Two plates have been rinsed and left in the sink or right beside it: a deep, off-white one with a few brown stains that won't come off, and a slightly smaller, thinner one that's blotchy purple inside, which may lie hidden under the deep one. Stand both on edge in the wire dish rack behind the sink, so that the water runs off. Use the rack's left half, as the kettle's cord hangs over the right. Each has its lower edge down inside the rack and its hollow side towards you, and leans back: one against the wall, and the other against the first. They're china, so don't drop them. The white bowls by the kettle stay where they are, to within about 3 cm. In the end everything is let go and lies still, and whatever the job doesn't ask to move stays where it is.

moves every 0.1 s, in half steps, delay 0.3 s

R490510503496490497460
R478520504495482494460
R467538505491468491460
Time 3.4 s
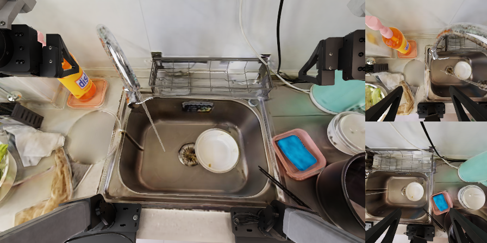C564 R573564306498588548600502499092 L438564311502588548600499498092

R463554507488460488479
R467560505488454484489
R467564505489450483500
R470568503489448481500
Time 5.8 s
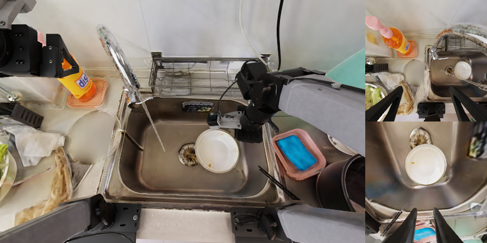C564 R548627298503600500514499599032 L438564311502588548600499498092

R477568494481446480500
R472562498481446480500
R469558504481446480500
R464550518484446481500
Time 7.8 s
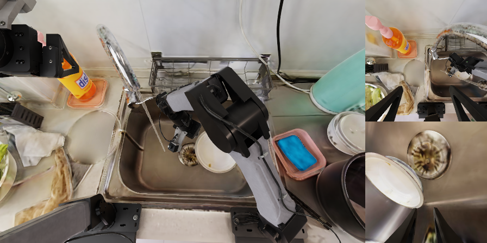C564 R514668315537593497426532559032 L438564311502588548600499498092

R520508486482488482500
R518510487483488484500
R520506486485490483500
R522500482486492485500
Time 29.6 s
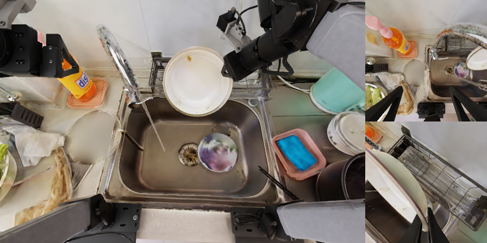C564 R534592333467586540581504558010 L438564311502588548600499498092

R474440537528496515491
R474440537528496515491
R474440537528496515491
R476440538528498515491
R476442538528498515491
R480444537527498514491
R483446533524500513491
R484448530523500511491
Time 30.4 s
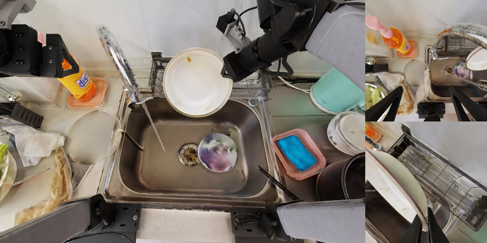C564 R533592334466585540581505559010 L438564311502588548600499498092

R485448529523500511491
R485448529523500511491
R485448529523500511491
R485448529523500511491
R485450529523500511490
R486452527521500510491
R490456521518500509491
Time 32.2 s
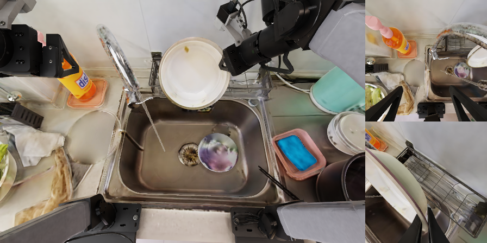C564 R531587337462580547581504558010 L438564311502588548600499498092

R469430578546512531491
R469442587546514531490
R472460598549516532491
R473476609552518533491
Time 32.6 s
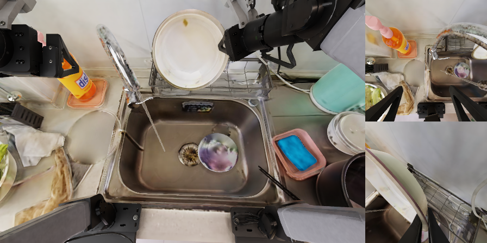C564 R529576344458566562584503554010 L438564311502588548600499498092

R481516603542516526490
R489546590532514520491
R497542571527512514491
R501542553519508511491
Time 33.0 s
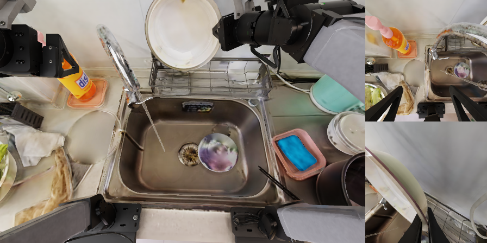C564 R525573354454549574586505550010 L438564311502588548600499498092

R503540543512508510491
R502536537509506509491
R502548530499504507491
R503558525489504505491
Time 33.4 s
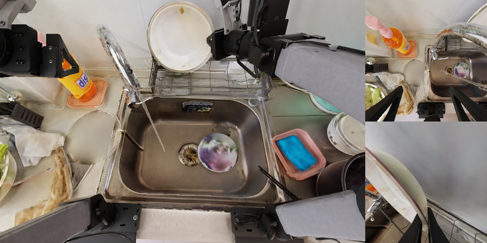C564 R524585361454546576587509548010 L438564311502588548600499498092

R508558521484504503491
R511554519479504503490
R511544517479504503491
R508532516482504504491
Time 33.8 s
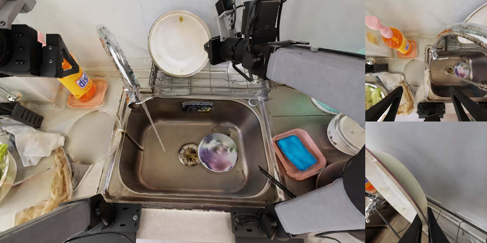C564 R523594362453549573587513548010 L438564311502588548600499498092

R506528513484504503490
R504530509484504503490
R504534509486504503490
R506536508486504503491
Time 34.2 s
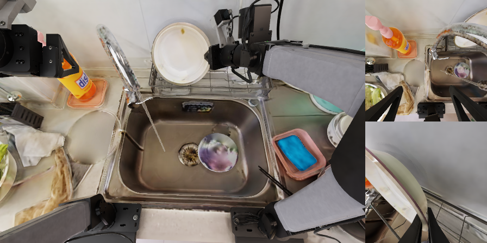C564 R524602362453559566587519545010 L438564311502588548600499498092

R508534507489504501491
R509530509491504500490
R508530507492504497491
R508530507494502496491
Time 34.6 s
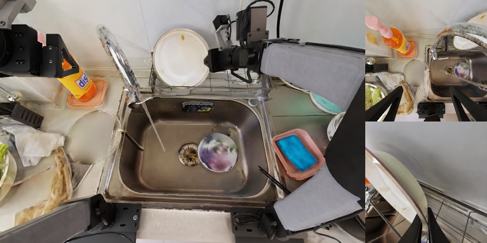C564 R524606360453564561587523543010 L438564311502588548600499498092

R510534506494502496491
R511540504491504495491
R512544501490504494490
R513546500490504494490
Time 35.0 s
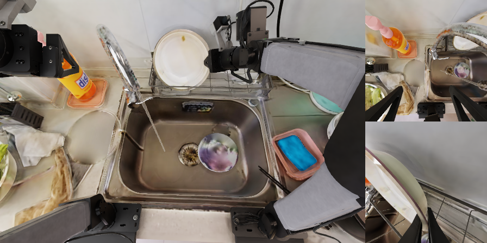C564 R524607360453565560587525542010 L438564311502588548600499498092

R513546500490504494491
R513546500490504494491
R513546500490504494491
R513546500490504494490
R512544501490502494491
R511542499491502491491
R510540497493502490490
R512538497493502490491
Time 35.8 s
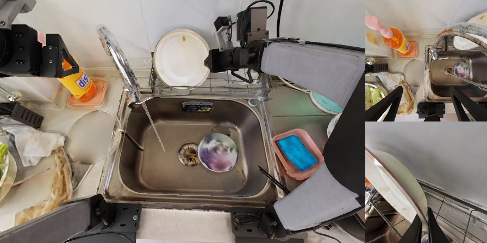C564 R524607360452565559587526541010 L438564311502588548600499498092

R511538495493502490491
R511538495493502490491
R511538495492502488491
R512538497492502488491
R511538495493502490491
R513538494492504488491
R513538494492504488491
R513538494492504488491
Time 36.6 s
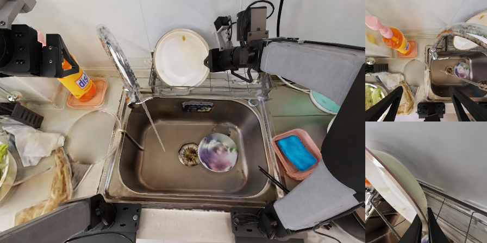C564 R524607361452565559587527541010 L438564311502588548600499498092

R500500500500500500491
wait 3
R501508493496500500535
R501514488491500500535
R501514488491500500525
R504512489492502497500
R511510477489502496500
R518506464485502496500
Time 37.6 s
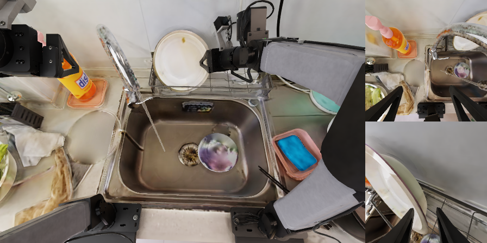C564 R524607361451565558586528542043 L438564311502588548600499498092

R526494449485502496500
R536478438486502498500
R531464431491492495500
R522462427493482490500
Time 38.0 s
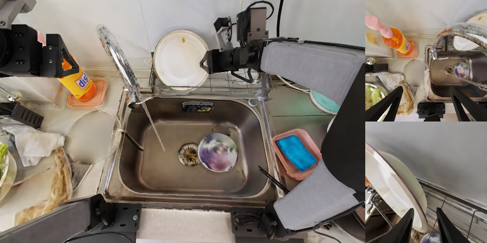C564 R524608359451566557587529541044 L438564311502588548600499498092

R509480424493470486500
R504494427491466482500
R504494440495470485500
R503484447497472486500
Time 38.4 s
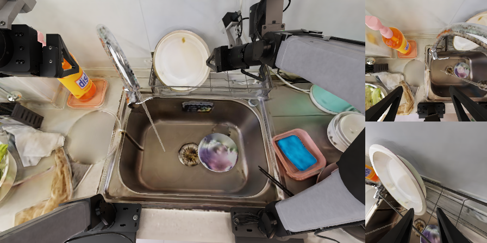C564 R529602354450567555586528543044 L438564311502588548600499498092

R503478452500474487500
R502476454502476486500
R504478458501480488500
R504480458501480488500
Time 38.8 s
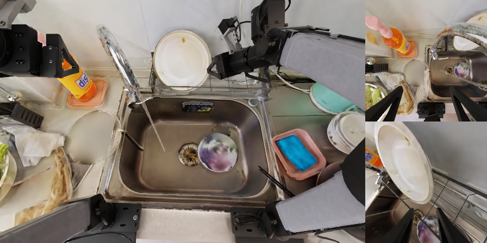C564 R529604348448572546581525553044 L438564311502588548600499498092

R504484458501478488500
R504484458501478488500
R504482462501484493500
R505480469500490496500
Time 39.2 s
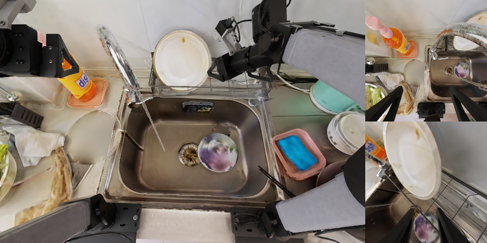C564 R528603346447574542577520560044 L438564311502588548600499498092

R505480473498494496500
R506482475
R504482476
R504484476
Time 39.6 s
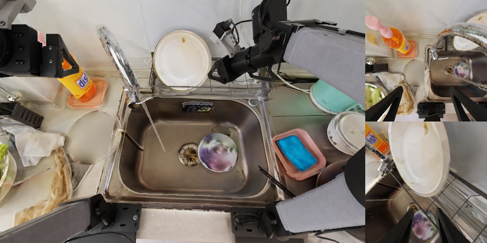C564 R528603344447575539574518565044 L438564311502588548600499498092

R504484476
R504484476
R504484476
R504484480
R502490486
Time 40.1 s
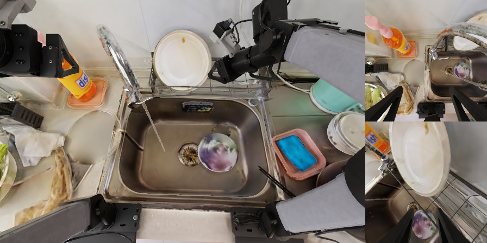C564 R528603344447576539573518566044 L438564311502588548600499498092

R503500492
R503504496
R503504496
R502504499
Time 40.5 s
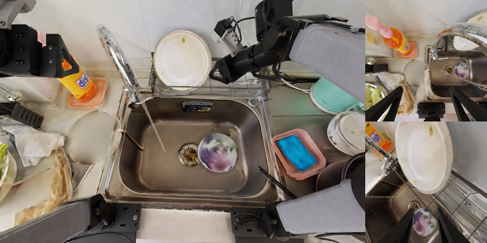C564 R529600341447576538573517567044 L438564311502588548600499498092

hold
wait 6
R499508485500490496488
R498512470498482492488
R496520455497472484493
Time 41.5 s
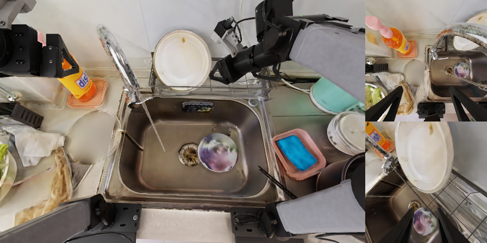C564 R529600341447576538573517567044 L438564311502588548600499498092

R492524444495464480500
R491528437495458476500
R491530436494454474500
R489534432494452470500
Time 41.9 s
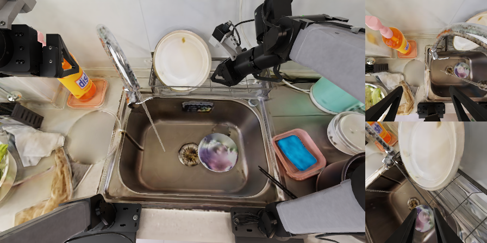C564 R529602338448578533568515572032 L438564311502588548600499498092

R492538435495450467500
R496544437494450465500
R500548437494450465500
R501554439491450464500
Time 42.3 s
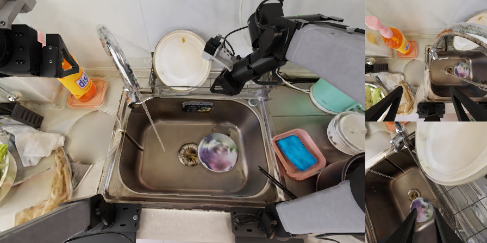C564 R527605330449584521552510585032 L438564311502588548600499498092

R503562438490450462500
R505570437488450461500
R507578437485452461500
R509586433482452460500
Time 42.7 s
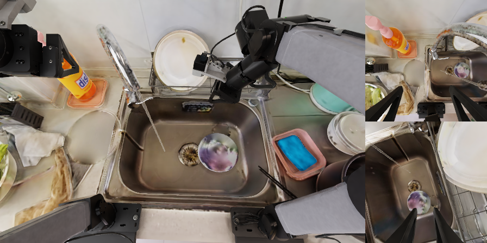C564 R525608323457590511530503595032 L438564311502588548600499498092

R513592431480452459500
R516596428479452457500
R519596430478452455500
R520596432480452454500
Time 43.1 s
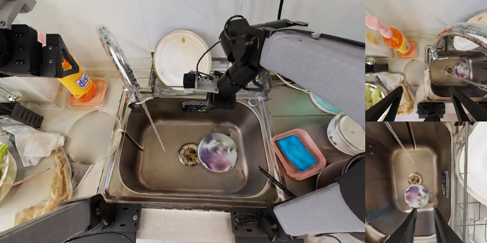C564 R522613317467594503507499600032 L438564311502588548600499498092

R523594433481452456500
R525594437481452456500
R525592443482452455500
R524594450484450454500
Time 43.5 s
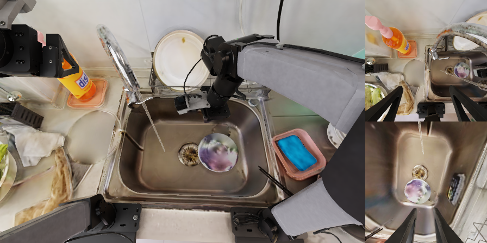C564 R521622311482598494483502599032 L438564311502588548600499498092

R525594452485450456500
R526594458487450455500
R526592463488450457500
R525592470490450456500
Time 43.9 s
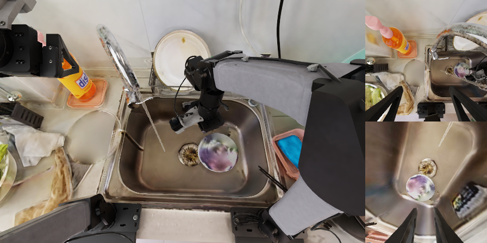C564 R520632305499599488461511592032 L438564311502588548600499498092

R526592472490450456500
R527592478490448456500
R526588485490448456500
R522586496492448457500
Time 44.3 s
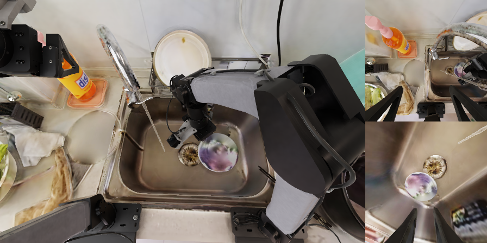C564 R518643302516598486443520580032 L438564311502588548600499498092

R519582506495448458500
R517582512495446458500
R520584514493446459500
R521580516493450459500
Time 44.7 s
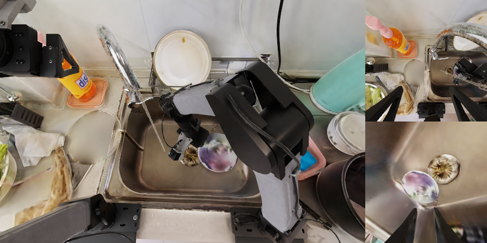C564 R518656301533594488430533563032 L438564311502588548600499498092

R525568514494456461500
R526556512494462465500
R529540504494470470500
R530534498494474470500
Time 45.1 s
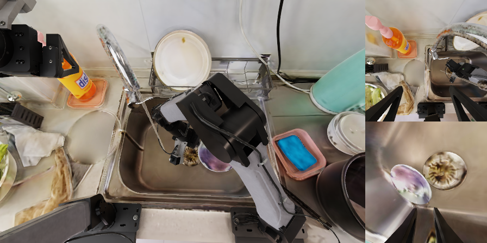C564 R515668305545589495422542546032 L438564311502588548600499498092

R530532494495478471500
R530534492495480471500
R531532487493482472500
R532530489493482472500
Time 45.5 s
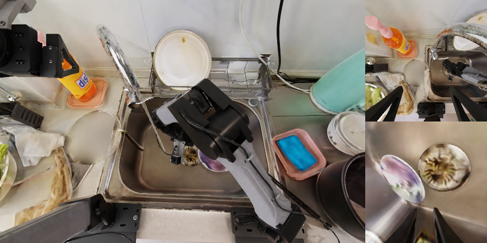C564 R514673308550587501419546537032 L438564311502588548600499498092

R531530487493482472500
R531530487493482472500
R534526483493484472500
R537520480492488475500
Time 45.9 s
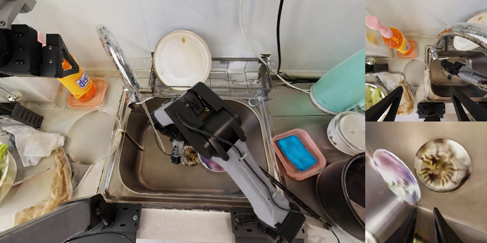C564 R513676310552585503419548533032 L438564311502588548600499498092

R538516477492490475500
R538514477493490477500
R540514476493490477500
R541516475492492475500
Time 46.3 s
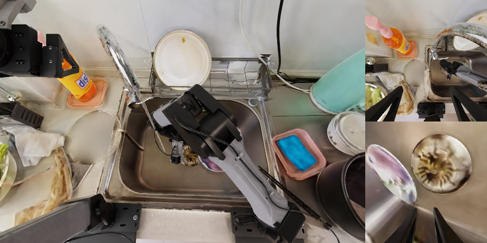C564 R512678311553585505418549531032 L438564311502588548600499498092

R540516473492492475500
R540514473495492476500
R540514473494492474500
R540514473492492475500
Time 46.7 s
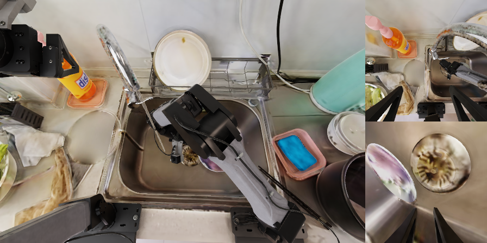C564 R512677312553585505418549530032 L438564311502588548600499498092

R540514473493492477500
R540514473492492475500
R540514473492492475500
R540514473493492477500
R540514473493492477500
R540516473492492475500
R542514473492492475500
R540514473493492477500
R540514473492492475500
R540514473492492475500
R542514473492492475500
R540514473493492477500
R542514473492492475500
R542514473492492475500
R500500500500500500500
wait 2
R507500492497498495500
R512498488496498493500
R514498488496498493500
R514498488496498493500
R514498488496498493500
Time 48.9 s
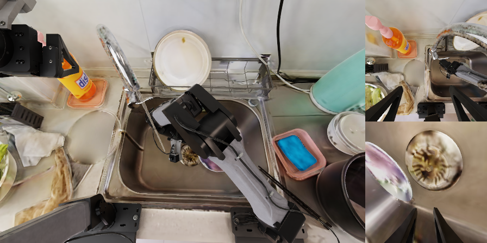C564 R510678313550586507417546531032 L438564311502588548600499498092

R514498487496498493500
R512498488496498493500
R514498488496498493500
R514498488496498493500
R514498488496498493500
R514498488496498493500
R514498488496498493500
R514498488496498493500
R514498488496498493500
R514498488496500493500
R513498491497500495500
R512498492497500495500
R512498492497500495500
R510498493497500495500
R510498493497500495500
R511498495497500495500
R511498495497500495500
R510498493497500495500
R518498487495500489500
R526500481490500485500
R534502474488500479500
R540504469486500476500
R544510467485500474500
